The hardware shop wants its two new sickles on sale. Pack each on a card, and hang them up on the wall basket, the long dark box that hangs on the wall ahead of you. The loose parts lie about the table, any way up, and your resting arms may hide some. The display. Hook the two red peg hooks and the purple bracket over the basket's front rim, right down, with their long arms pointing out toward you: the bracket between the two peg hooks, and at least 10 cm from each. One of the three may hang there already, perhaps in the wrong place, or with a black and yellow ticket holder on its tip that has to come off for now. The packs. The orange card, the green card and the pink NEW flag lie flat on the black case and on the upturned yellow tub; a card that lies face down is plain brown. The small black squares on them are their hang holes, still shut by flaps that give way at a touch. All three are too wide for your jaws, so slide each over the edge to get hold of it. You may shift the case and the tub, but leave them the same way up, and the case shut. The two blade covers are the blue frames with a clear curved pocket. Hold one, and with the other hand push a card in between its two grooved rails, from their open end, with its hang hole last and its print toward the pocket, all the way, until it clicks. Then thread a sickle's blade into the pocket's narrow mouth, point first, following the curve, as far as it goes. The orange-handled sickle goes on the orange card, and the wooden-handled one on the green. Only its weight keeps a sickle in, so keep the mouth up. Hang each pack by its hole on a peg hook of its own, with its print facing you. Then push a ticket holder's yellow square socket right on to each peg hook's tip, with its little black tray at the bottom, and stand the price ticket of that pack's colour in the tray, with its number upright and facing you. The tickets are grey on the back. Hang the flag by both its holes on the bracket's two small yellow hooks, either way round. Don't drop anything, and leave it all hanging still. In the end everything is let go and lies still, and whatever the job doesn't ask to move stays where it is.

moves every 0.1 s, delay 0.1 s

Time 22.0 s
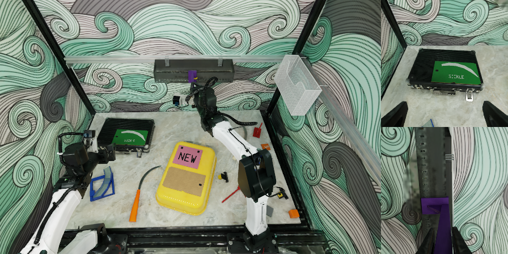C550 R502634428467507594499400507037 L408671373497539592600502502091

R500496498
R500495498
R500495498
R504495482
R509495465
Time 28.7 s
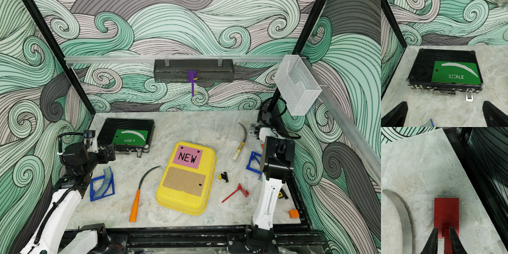C550 R600717424520572567595501470009 L408671373497539592600502502091

R499501499500500500495
R499501499500500500495
R499501499500500500495
R486492494
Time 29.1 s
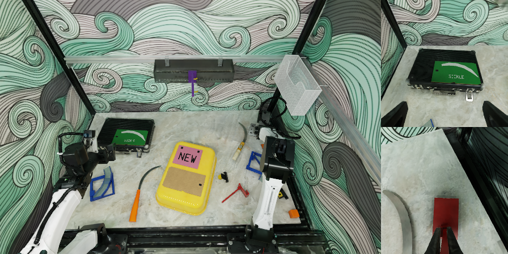C550 R600717424520571567595501470006 L408671373497539592600502502091

R474482489
R464462496507497499495
R454443505514493497495
R455422519525490495495
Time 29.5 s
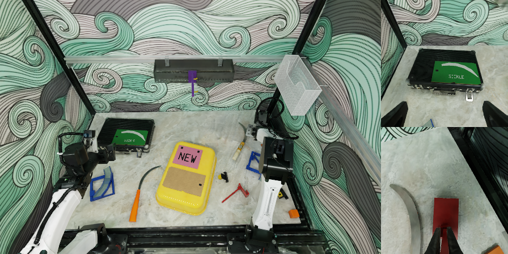C550 R592715422519571568596501472006 L408671373497539592600502502091

R460406529534489493495
R462399529538489492495
R461396525540488492495
R458395517540488492495
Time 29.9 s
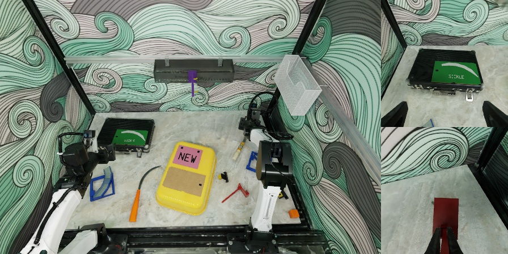C550 R580695429514547587598503482006 L408671373497539592600502503091

R457391510540488492495
R456388503541488493495
R455387497542489493495
R453388497543489494495
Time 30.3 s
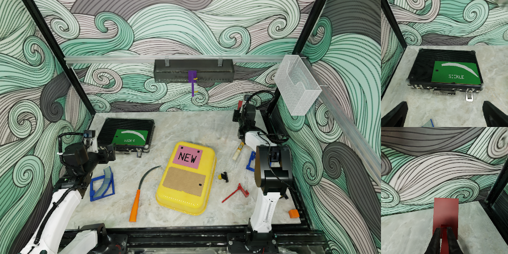C550 R568672433507515599600502493006 L408671373497539592600502503091

R452390499544490494495
R451391498545492495495
R450392497547493496495
R461415505539495497495
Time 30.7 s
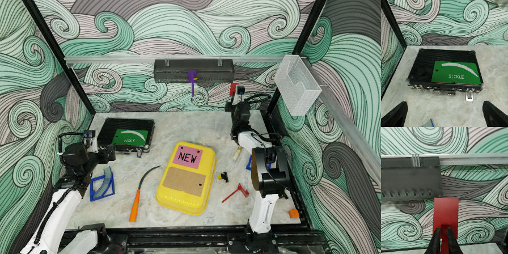C550 R555650434498481598600500502006 L408671373497539592600502503091

R474443511528497498495
R488467508516500498495
R496479502509501498495
R497483496506501498495
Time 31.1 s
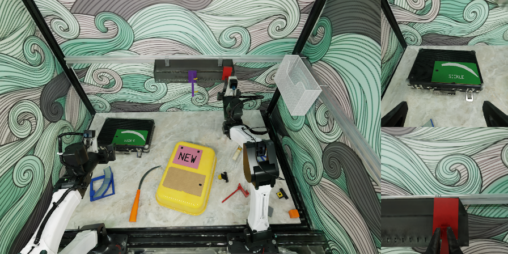C550 R546636439494457590600498506006 L408671373497539592600502503091

R498483495505500499495
R497485496504500499495
R497486497504500499495
R497488497503500499495
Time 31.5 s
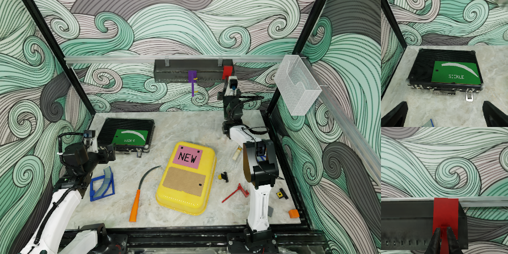C550 R546634438494454589600497505006 L408671373497539592600502503091

R499491498
R499496499
R499498499
R500498499
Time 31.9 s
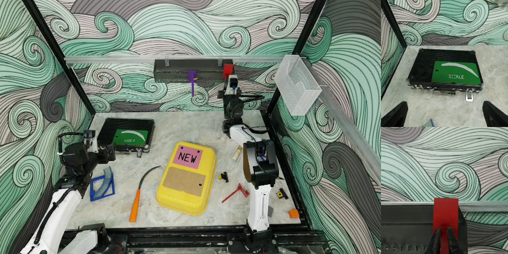C550 R546633438494453588600497505006 L408671373497539592600502503091

R500498499
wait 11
R499498499
R500498499
R501499502
R502500505500499499495
R501502508
R500505510500498498495
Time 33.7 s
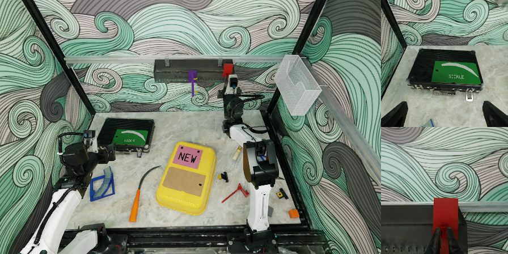C550 R546631438494452588600497505006 L408671373497539592600502503091

R499511513499498498495
R499519516498497497495
R500528518496498498495
R500536519495498498495
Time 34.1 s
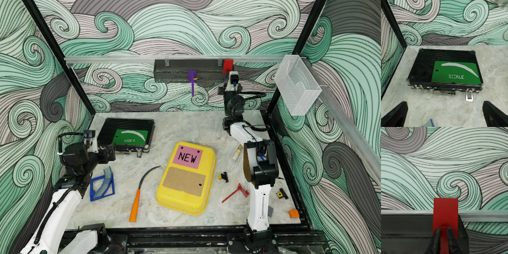C550 R546627439492449586600496506006 L408671373497539592600502503091

R500539517495499498495
R500538514496499498495
R501536511497499499495
R501536509
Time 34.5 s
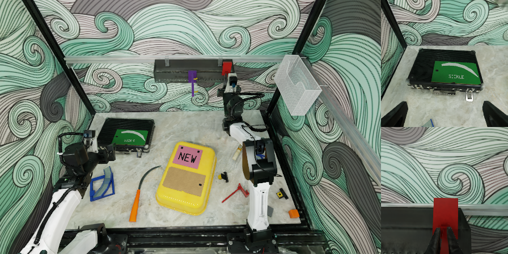C550 R545632441491451587600495507006 L408671373497539592600502503091

R502539509
R502542510497500499495
R502543510497500499495
R502542509498500499495
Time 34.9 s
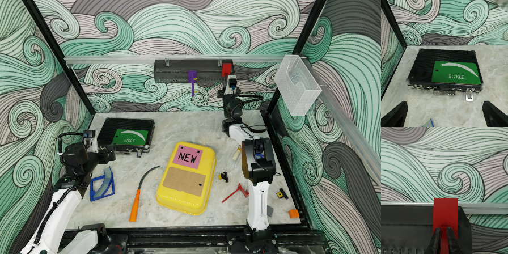C550 R545635441491449586600495507006 L408671373497539592600502503091

R502538508
R502536508
R502536508498500499495
R502535508
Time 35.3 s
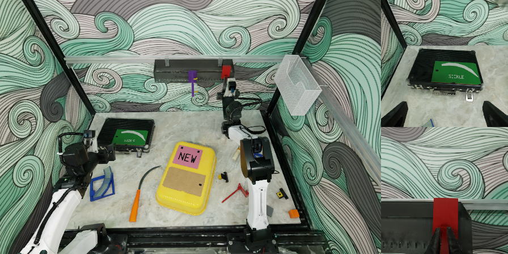C550 R545637441492448585600495507006 L408671373497539592600502503091

R502537507497500498495
R501537506497500498495
R501535505
R501534504498500498495
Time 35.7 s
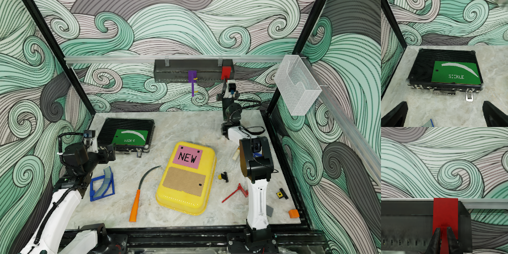C550 R545639441492446584600495507006 L408671373497539592600502503091

R501533506497500498495
R501532507496500498495
R501532508496500498495
R501532508495500498495
